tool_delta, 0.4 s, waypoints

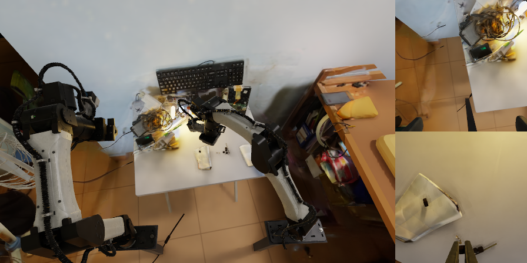R 41 794 475, 1 100 0, 49 -1 87, 7. L -330 547 370, 0 88 47, 100 -2 4, 94. Camera 848, -2 83 56, 100 2 0

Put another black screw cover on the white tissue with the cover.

R522468500501500532497 L500500500
